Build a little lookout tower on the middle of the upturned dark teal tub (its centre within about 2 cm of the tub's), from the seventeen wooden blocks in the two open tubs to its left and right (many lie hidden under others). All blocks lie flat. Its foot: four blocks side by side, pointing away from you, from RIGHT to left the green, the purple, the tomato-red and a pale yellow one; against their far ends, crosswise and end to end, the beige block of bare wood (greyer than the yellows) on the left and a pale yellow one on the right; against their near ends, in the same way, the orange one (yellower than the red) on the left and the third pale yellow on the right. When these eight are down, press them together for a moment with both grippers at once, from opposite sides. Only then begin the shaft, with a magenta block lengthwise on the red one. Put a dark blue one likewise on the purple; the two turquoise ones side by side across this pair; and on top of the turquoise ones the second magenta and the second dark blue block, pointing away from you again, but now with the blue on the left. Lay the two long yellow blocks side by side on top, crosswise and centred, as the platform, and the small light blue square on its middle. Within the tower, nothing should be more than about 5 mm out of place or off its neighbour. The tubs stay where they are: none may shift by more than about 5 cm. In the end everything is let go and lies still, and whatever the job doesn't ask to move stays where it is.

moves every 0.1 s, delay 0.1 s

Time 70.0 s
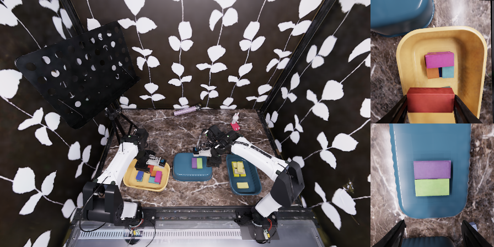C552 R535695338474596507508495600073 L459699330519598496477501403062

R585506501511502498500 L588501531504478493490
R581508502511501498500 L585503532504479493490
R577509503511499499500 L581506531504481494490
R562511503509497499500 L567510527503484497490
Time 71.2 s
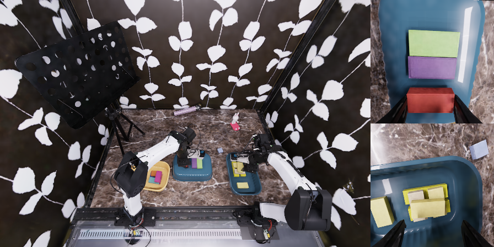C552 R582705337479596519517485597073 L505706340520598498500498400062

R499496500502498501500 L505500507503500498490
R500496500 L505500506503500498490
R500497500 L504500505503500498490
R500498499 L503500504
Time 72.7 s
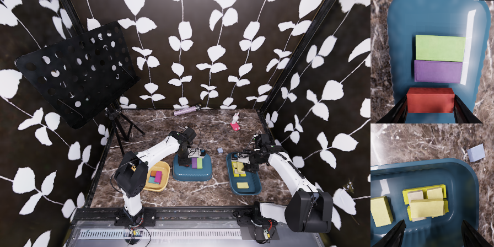C552 R582704337477595520515483597073 L506706341522598501500501400062

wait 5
R500505500498500500500 L502500499499500499490
R500511500496500499500 L504501497498501499490
R500521500492500499500 L506502496
R501530499488500498500 L508503494
R502530501489501498500 L510503493
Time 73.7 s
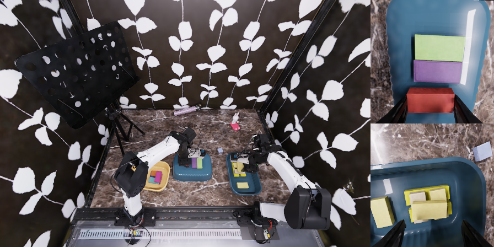C552 R582708336477596515515488598073 L506706341522598501500501400062

R502526502491501497500 L510503494
R502517503494501497500 L508503496
R501512503496500497500 L505504498
R501507503498500498500 L504504499
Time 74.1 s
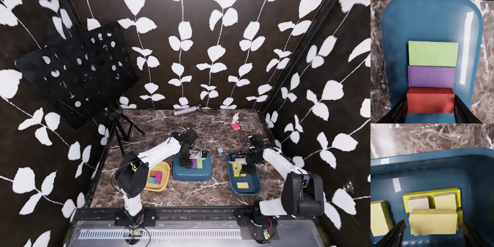C552 R582715336478597506516498599073 L508706339522598501499501400062

R501504503 L504504499
R501503503 L504504499
R501503502 L504504499
R501503502 L503504499
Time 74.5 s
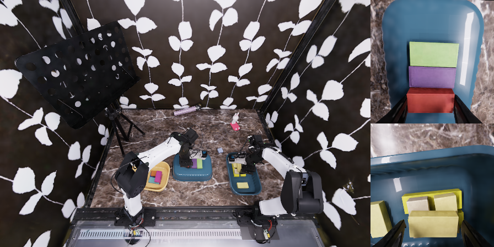C552 R582716336478597505515498599073 L508706339522598501499501400062

R501503502 L503504498
R501502502 L503502499
R501501501 L502501499
hold
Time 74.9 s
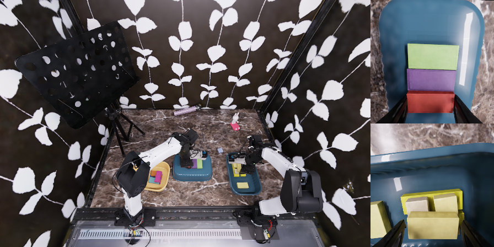C552 R582717336479598504515499599073 L509707339522598500499500400062

R500499502
hold
hold
hold
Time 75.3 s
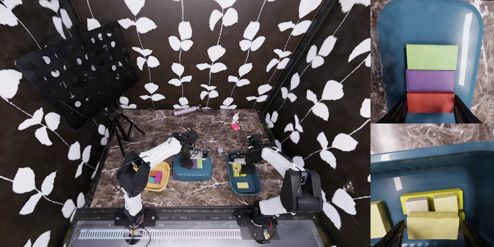C552 R583717336479598504516499599073 L509708339522597499499499400062

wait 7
R500500500500500500479 L500499501500500500515
R500500500500500500479 L500499500499500500515
R500500500500500500488 L500499500500500500511
R500499500500500500492
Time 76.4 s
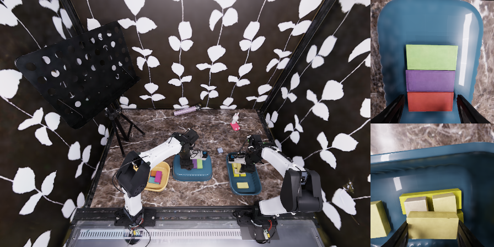C552 R583717337479598504516499599060 L509708339523597499499499400075

R500491500500500500492 L500490501
R500483500501500500492 L500481501
R499465499501503500490 L495466499502500498500
R499451496500506500490 L489456495503501498500
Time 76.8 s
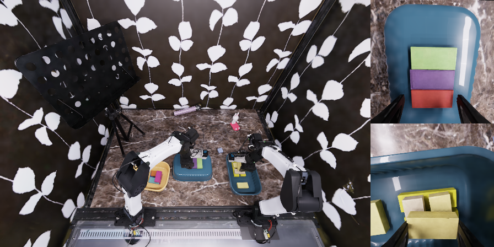C552 R583714338479598506516498599060 L510704340524597500499500400075

R487449490500515501490 L470462486506502497500
R476456483500523502490 L456466480509503496500
R456479473496537503490 L434481474512505496500
R446495472494549504490 L424495473514507497500
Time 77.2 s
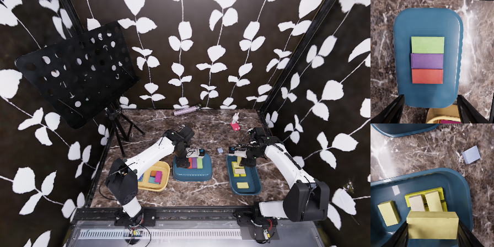C552 R577699339479597513527493596060 L502695336527596505498505400075

R438506475493563506490 L422508474514509499500
R437511479494575506490 L427513476513510499500
R432508485497583507490 L443520482510511499500
R422506486499588507490 L455525485506511500500
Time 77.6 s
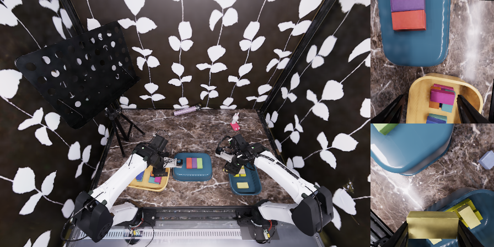C552 R558699330483598514564500577060 L475697326528595515497516401075

R414509488500584507490 L473524489503511500500
R407508492502580506490 L484519493502509500500
R412508501504565505490 L494510496502507499500
R422511508504550503490 L498504498503505499500
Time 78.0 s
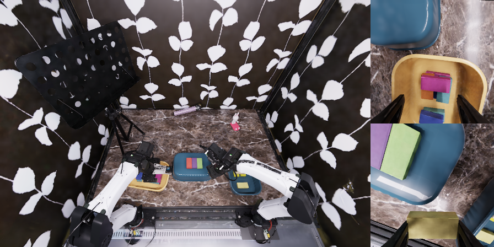C552 R538702325493598516594502534060 L465704323528595514491517402075

R448510512504535502490 L500501499503503499500
R478506514504523501490 L499501498502502499500
R497498513505514500490 L499501497
R501496510505508500490 L499501496
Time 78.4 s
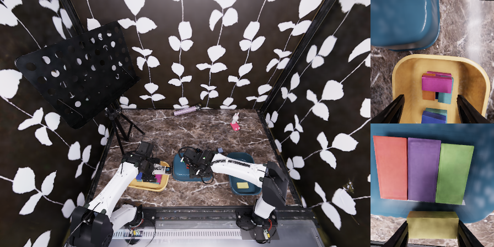C552 R520707325497598518600502504060 L465704324529595514488518402075

R504498508504505499490 L499501497
R505499507503503498490
R505499507503502498490
R505499507503502498490
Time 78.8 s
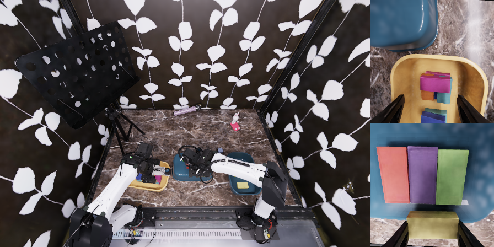C552 R520706326497598519600503500060 L465705323529594515487519403075

R504499506502502498490
R502500504
R501500502
hold
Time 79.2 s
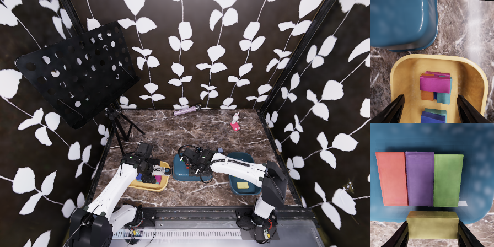C552 R520706327499598521600502499060 L465705323529594515487519403075

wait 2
R501502502 L500505500498499501500
R502503503501500499490 L500511501495499502500
R502504504 L500521501491499505500
R503504503 L500529501487499507500
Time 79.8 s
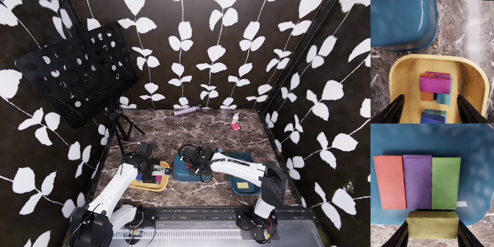C552 R521706328499598522600501498060 L465705323529595514487518403075

R503504503499499499490 L499528500488499507500
R503504504 L498525500490499508500
R502505502 L498517500493499506500
R500504500 L498513500495499506500
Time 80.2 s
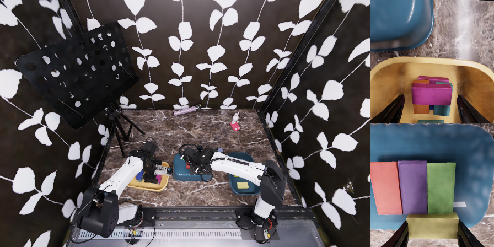C552 R522707329501598522600500496060 L465714323524597501488504401075

R499503499 L497507500497499505500
R499503499 L498504500498500504500
R499503498 L498503499499500504500
R499503498 L498503499499500504500
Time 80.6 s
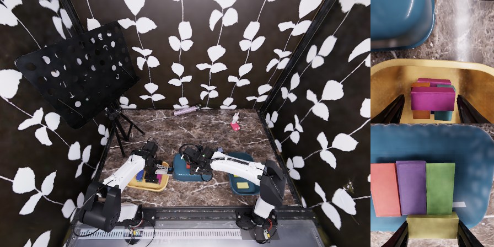C552 R522707329501598522600500496060 L465716324523597499488502401075

R499503498 L498502499499500504500
R499503498 L497502499499500503500
R500503498 L498502499499500503500
R500503498 L498501499
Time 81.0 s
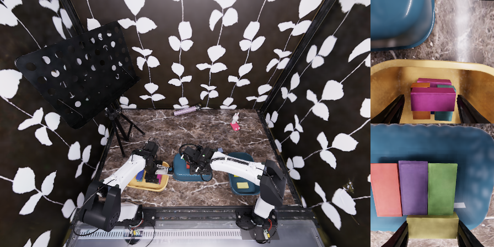C552 R522707330500598522600500498060 L465717324522598499488502401075

R500502498
R499501498
hold
hold
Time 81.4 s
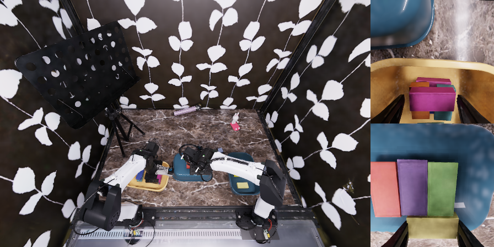C552 R522707329501598522600500499060 L464717324520598499488501401075

hold
hold
hold
hold
R500499500500501499515 L501499501500500499478
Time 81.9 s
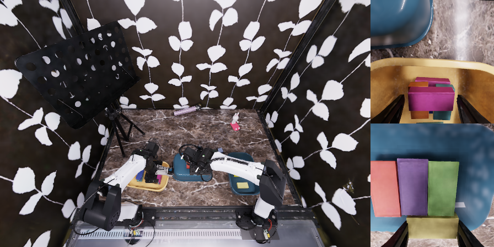C552 R522708329500598521600500499060 L464717323520598498488500401075

R500499500500501499515 L501499500500500499478
R501499501500501500511 L501500500500500499488
R500498501 L501500500500500499492
R500488501 L501493500500500499492
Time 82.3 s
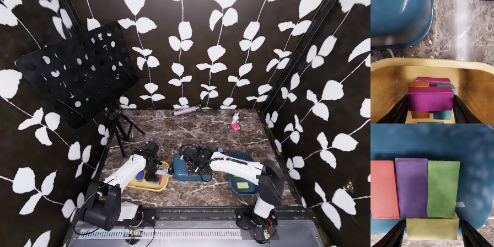C552 R522708329501598521600499499073 L464717323520598498488501401061

R500479500 L501485500501500499492
R504464502502500502500 L501469500501498499490
R510454502503500503500 L500455499501495499490
R531460504505500503500 L500452506501482498490
